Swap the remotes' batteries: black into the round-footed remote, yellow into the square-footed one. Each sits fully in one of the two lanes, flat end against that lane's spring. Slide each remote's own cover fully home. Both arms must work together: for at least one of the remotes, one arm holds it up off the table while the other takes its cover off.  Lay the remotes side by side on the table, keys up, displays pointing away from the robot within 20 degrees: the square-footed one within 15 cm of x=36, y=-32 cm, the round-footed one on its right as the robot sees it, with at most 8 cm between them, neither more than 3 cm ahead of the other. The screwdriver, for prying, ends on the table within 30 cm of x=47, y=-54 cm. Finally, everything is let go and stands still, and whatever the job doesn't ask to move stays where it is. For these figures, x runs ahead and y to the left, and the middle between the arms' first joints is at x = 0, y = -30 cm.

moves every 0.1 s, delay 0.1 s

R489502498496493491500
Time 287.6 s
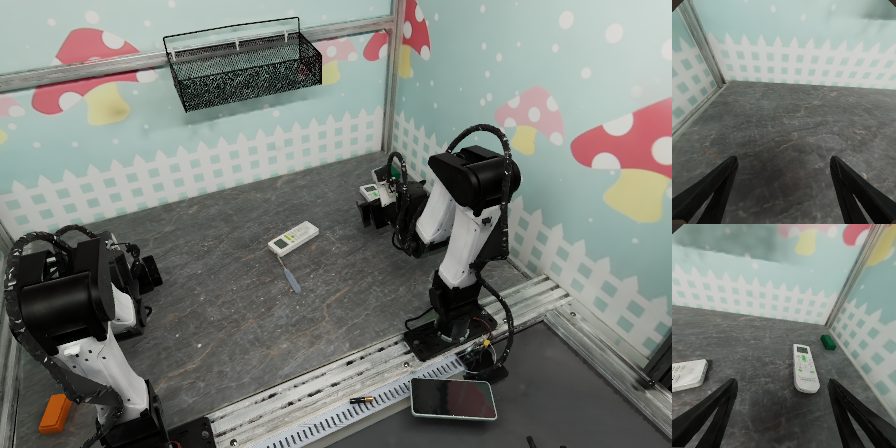C539 R525661479464517592591482538094 L382667420458532585589495546093

R479504496493485481500
R470502495491479473500
R464505493489475469500
R463518488485473466495
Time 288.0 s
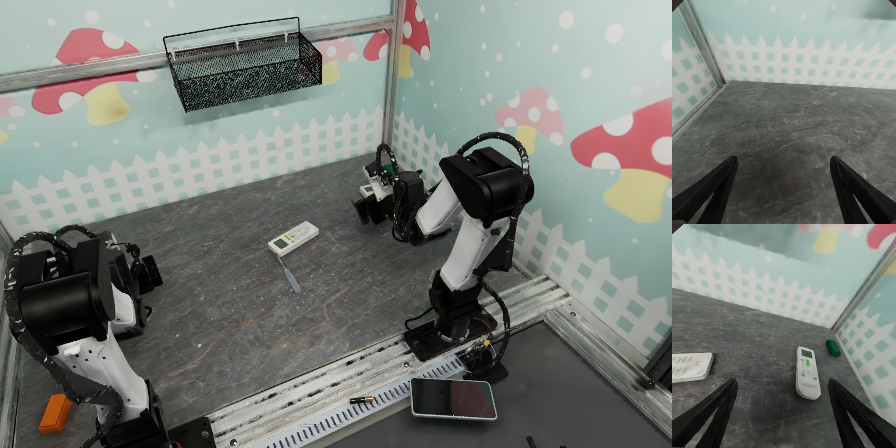C539 R519658480458525587583471549094 L382667420458532585589495546093

R466527484482473463495
R469527482482472464495
R470525481483471465500
R471527480483470466500
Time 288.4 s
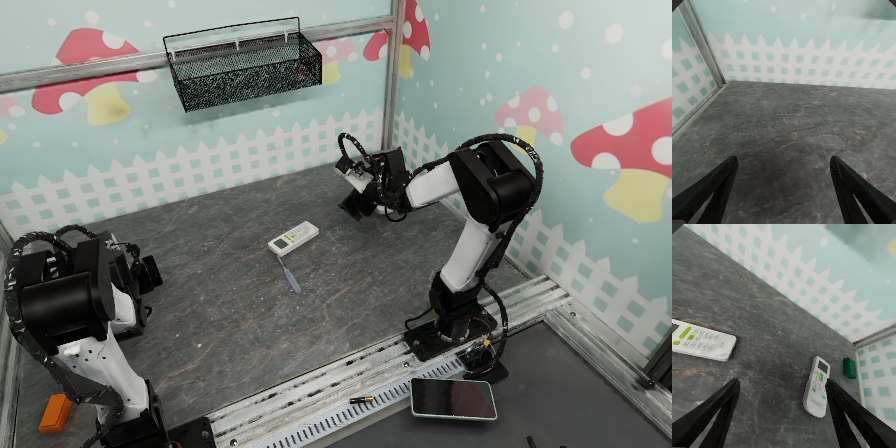C539 R507658480449549571556456570088 L382667420458532585589495546093

R472528478482469467500
R472525477482467469500
R473522476483466471500
R474520475482464474495
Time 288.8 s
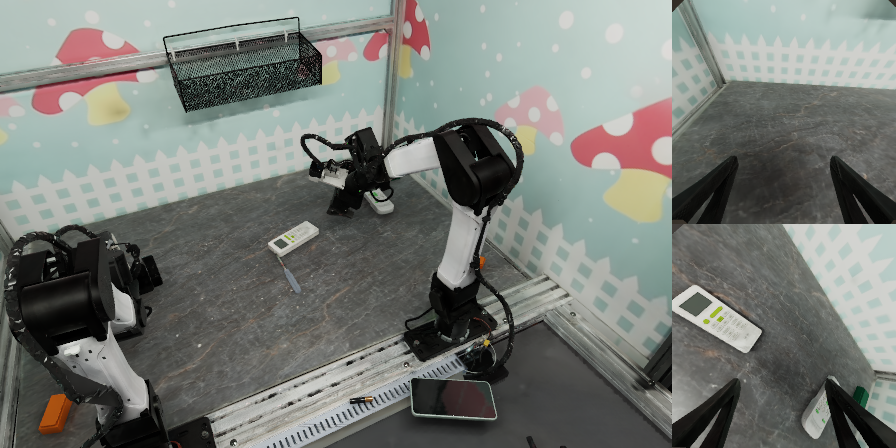C539 R495662479450572548519455587088 L382667420458532585589495546093

R475519472482463475495
R476519472481462477495
R478517469480461478500
R479517468478460479500
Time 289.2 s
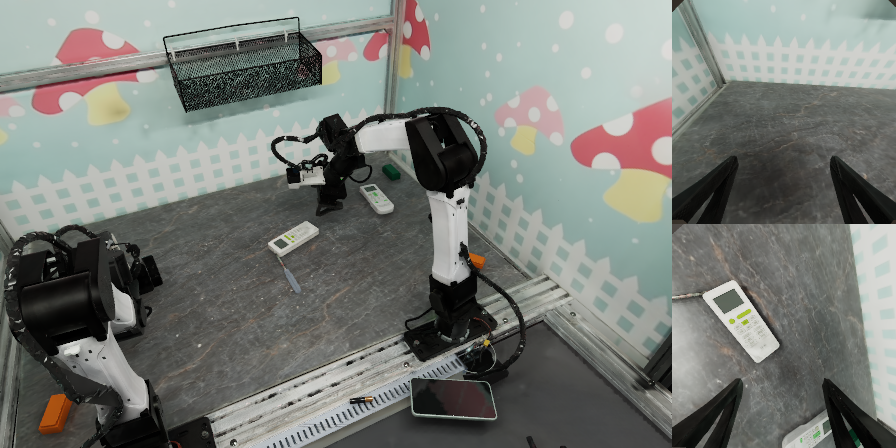C539 R484664479456586523480465591082 L382667420458532585589495546093

R481516466477460479500
R485518464477463480500
R491519462478466480500
R503524462481476484500
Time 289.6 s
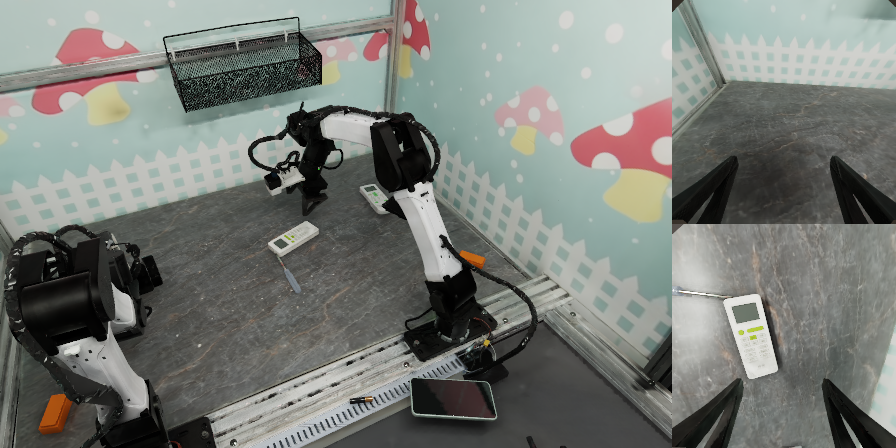C539 R471668478466594499444480580081 L382667420458532585589495546093

R512528465483484487500
R518525468486491490500
R514521476489495493500
R512517480490497495500
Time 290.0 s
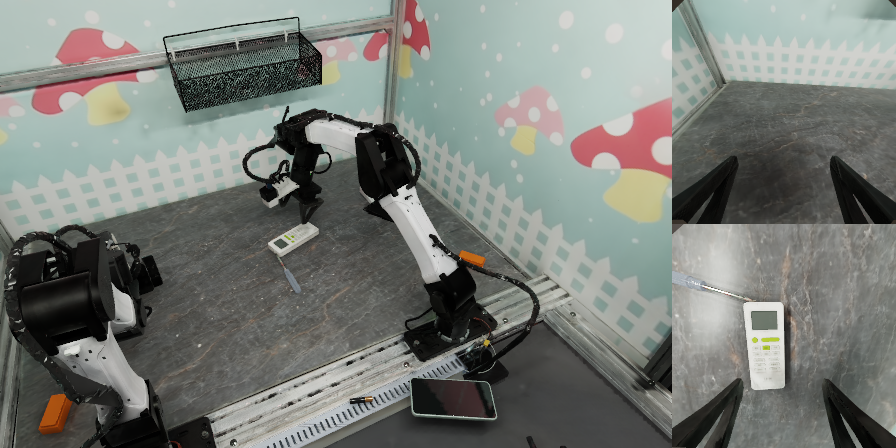C539 R470673474476596487431492572081 L382667420458532585589495546093

R509511484492497496500
R506507486493498497500
R506506486493498497500
R506506486493498497500
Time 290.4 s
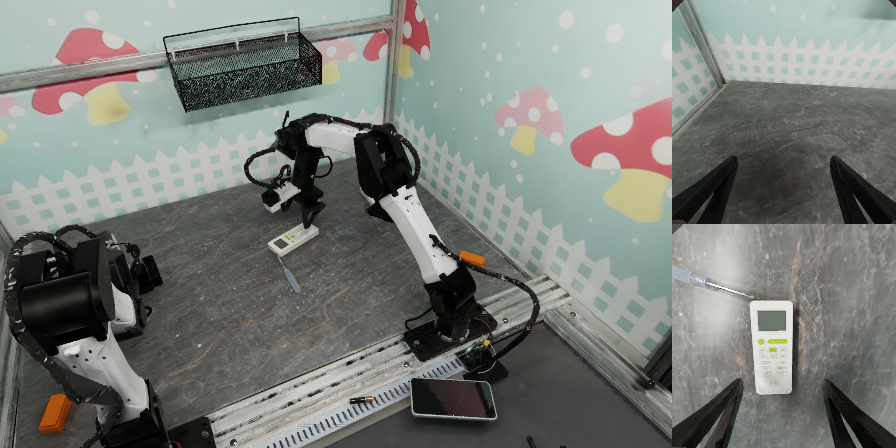C539 R471675473477596485430494571081 L382667420458532585589495546093

R506506486493498497500
R506506487493499497500
R506506489494499497500
R505505491495500498500
R503503494497500498500
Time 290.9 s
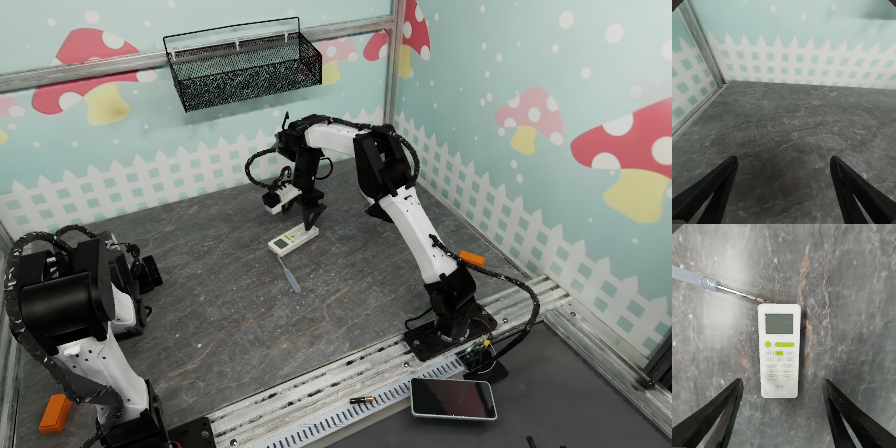C539 R472676470479596481429498571081 L382667420458532585589495546093

R502501497
hold
R499499501
R498499502
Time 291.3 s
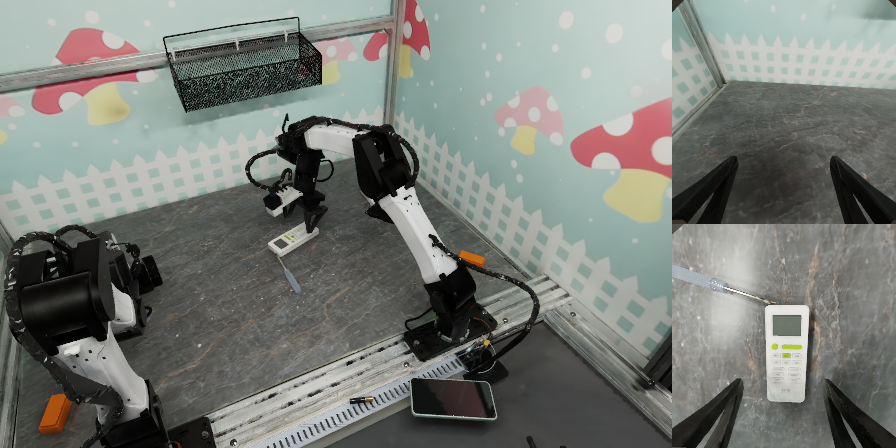C539 R473677469481596478429502571081 L382667420458532585589495546093

R499498502
R499498502
R498498502
R498498502
R499499501
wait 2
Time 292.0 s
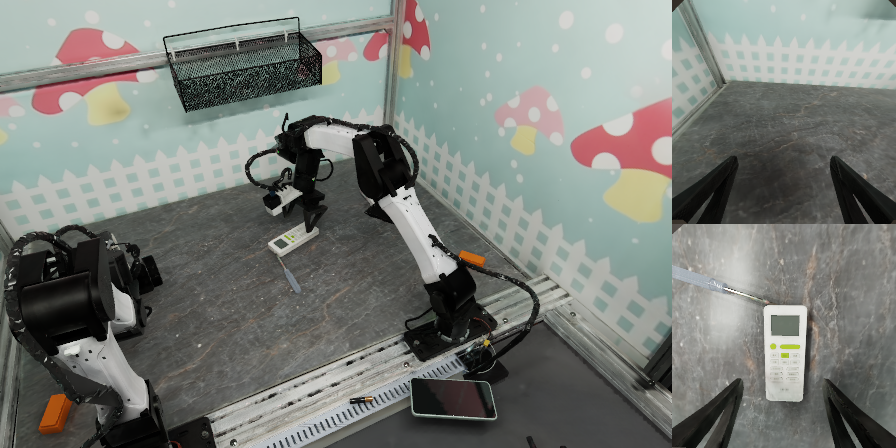C539 R473677469480596479429501570081 L382667420458532585589495546093

hold
R498508499
R495515498
R495521498
R495523499500501500500
R497522502
R497521504
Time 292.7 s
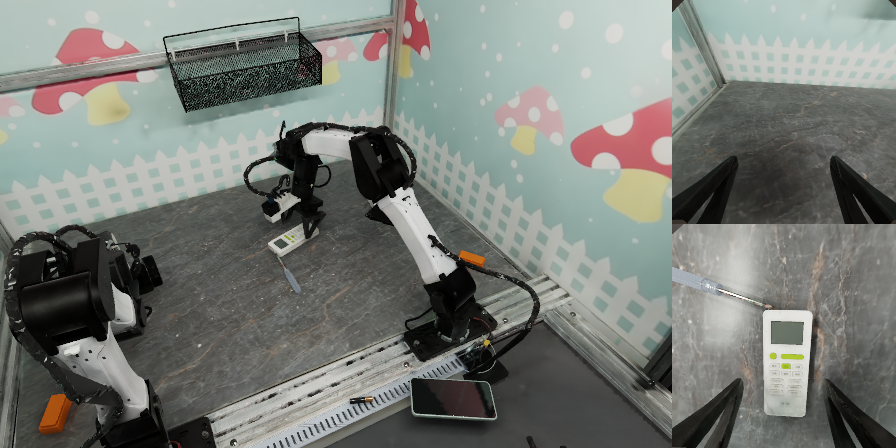C539 R472682468481596478428502570081 L382667420458532585589495546093

R498520504
R498520503
R499515502
R499510502
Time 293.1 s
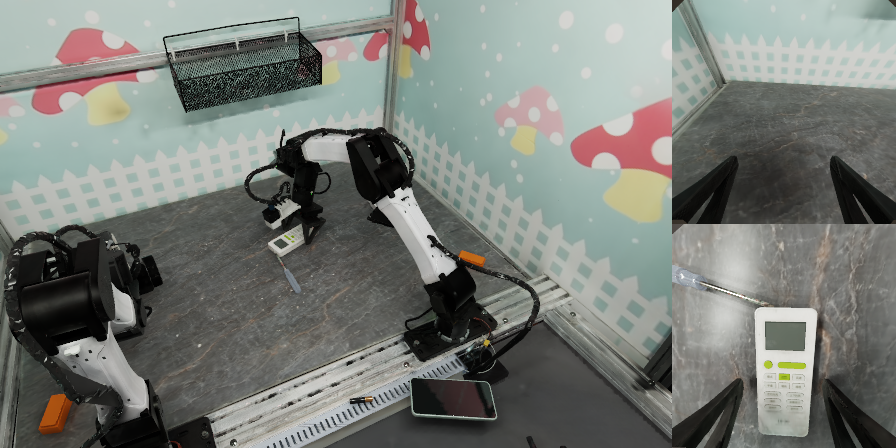C539 R472687468481596478428502570081 L382667420458532585589495546093

R499506502
R499504502
R500504501
R500504501
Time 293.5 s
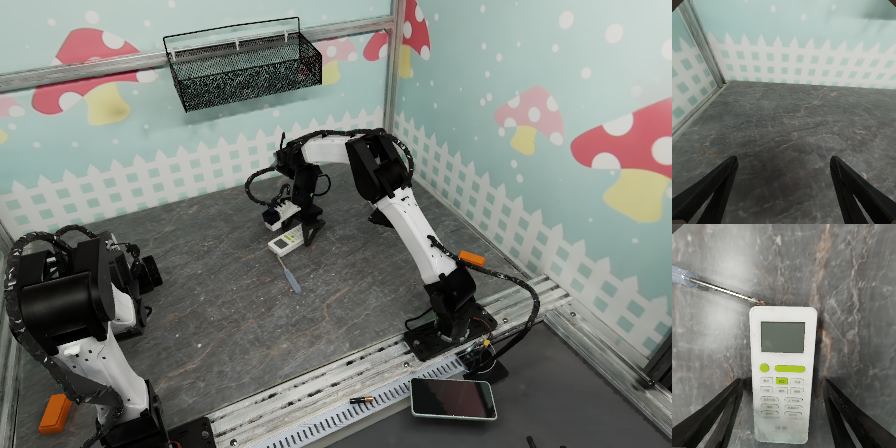C539 R471688468480596479428501570081 L382667420458532585589495546093

R500504501500502500492
R500502501500501500492
R500501501500501500484
R500500500500500500484
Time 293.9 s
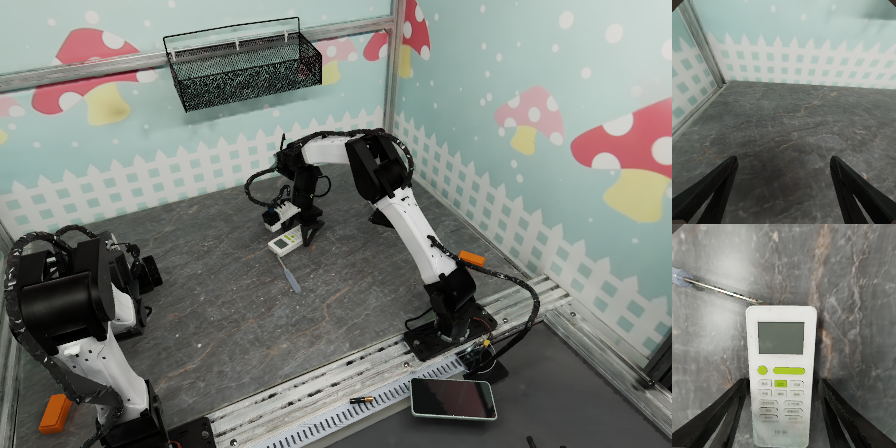C539 R471689468480596479429501571074 L382667420458532585589495546093

R500500500500500500484
R501500500500500500484
R501500500500500500484
R501500500500500500484
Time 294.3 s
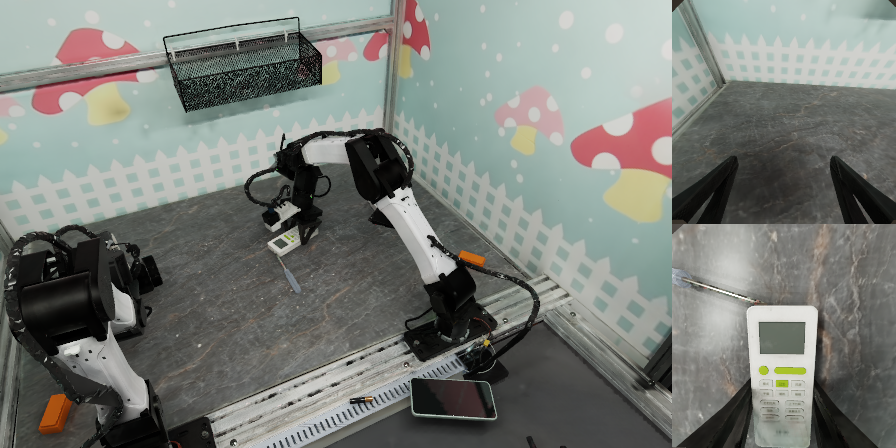C539 R471689468480596479430501571054 L382667420458532585589495546093

R501500500500500500492
R501500500500500500492
R500500500500500500492
hold
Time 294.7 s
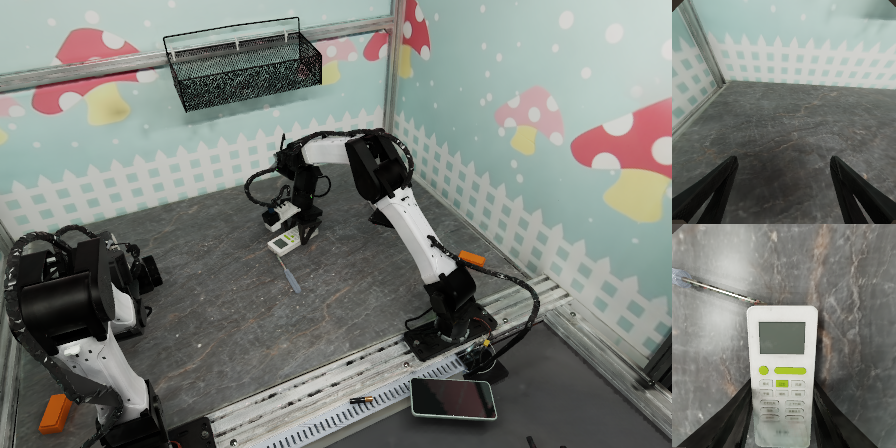C539 R471689468480596479430501571054 L382667420458532585589495546093

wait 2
R499491500 L514494494498505488500
R498481501 L528488488496510475500
R497471502 L541482483494514465500
R496463504 L546484482492517459500
R498465502 L549495481487518455500
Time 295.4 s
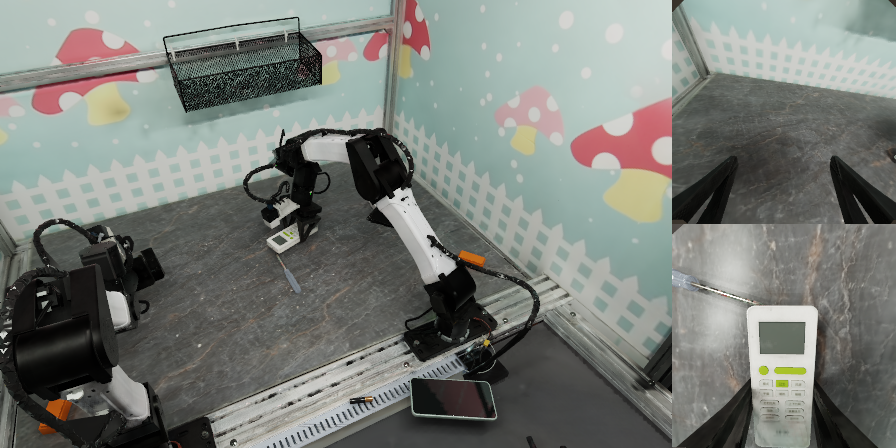C539 R471686469480596479430501571054 L387661417469536588590482539093

R501471499 L553503477484519452500
R504482495498500498490 L556501476483519451500
R504490495 L557494475484518451500
R501488482502499510490 L556487475485516451500
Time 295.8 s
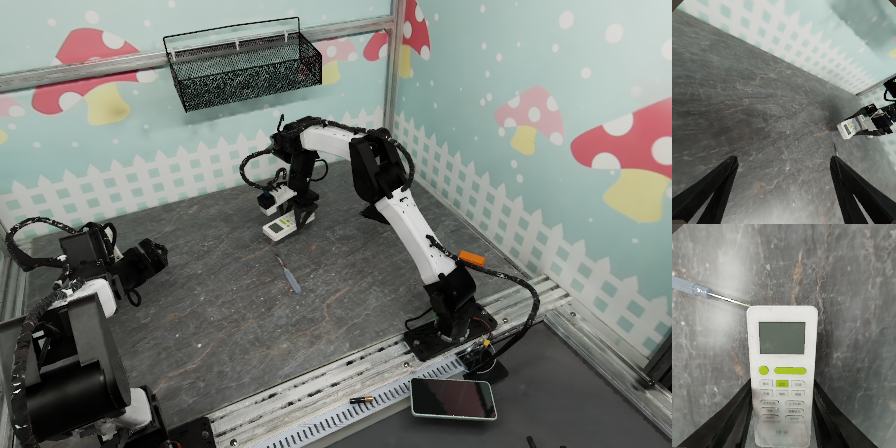C539 R469677470479596481430498571054 L401657412505552585579445528093

R497483470506499522490 L556483474486515451500
R491470463511498534490 L555481474485514451500
R471449475519498546490 L554478474485513452500
R457441483523498552490 L552476475484512452500
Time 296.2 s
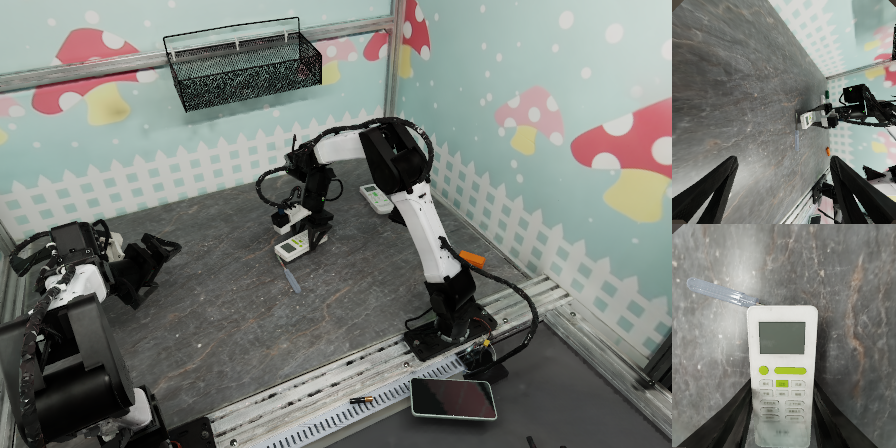C539 R478683457476594474430502571054 L413654407535554577556422529093

R458445482522498552490 L550475475483512451500
R461451479520498551490 L549476478483511453500
R463449477519497551490 L549475480484511454500
R462443478520497552490 L547479489487509462500
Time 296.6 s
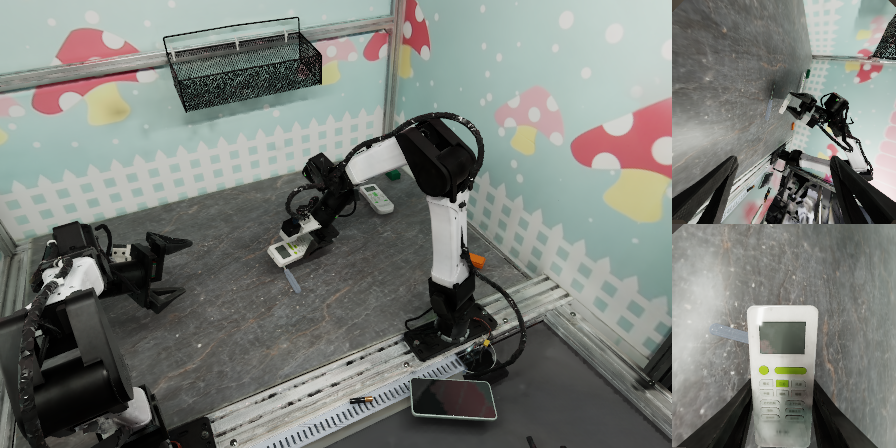C539 R474676443438578488438461568054 L427648401564541565519410539093

R462436478521497553490 L545486496489508468500
R463431478521498553490 L540493507493505479500
R466428478521498553490 L534495517497503486500
R469426483520499550490 L526495522500501492500
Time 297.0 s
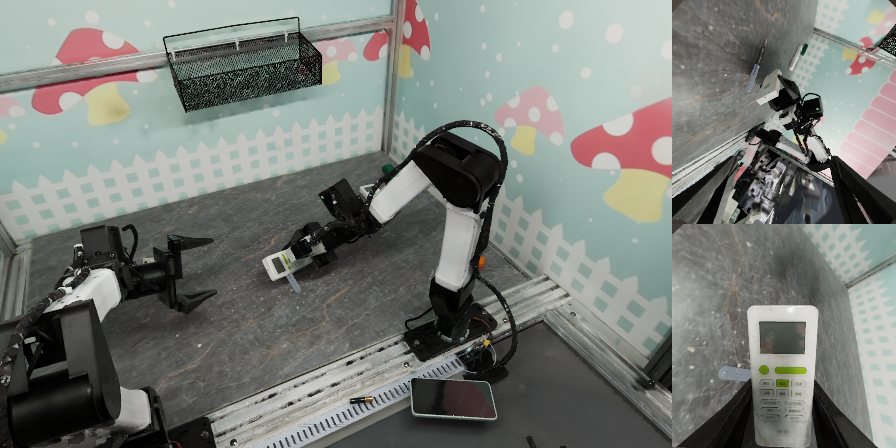C539 R471674430415553494455435562054 L442647399578529555498413549093

R473426485519499548490 L519498523500499496500
R477433492517500540490 L511499519500497498500
R482440498514502533490 L507500514500497498500
R486444506512503526490 L503500508
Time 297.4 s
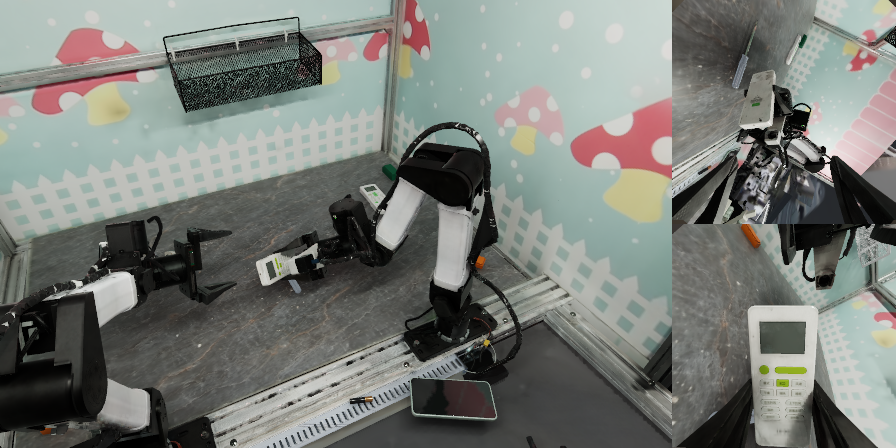C539 R466668422404527494475420554054 L448646405580526554495413549093

R489452508510504521490 L502501504
R492462508508503516490 L501501502
R493468507506503512490 L502502500
R493472507505503511490 L502503500
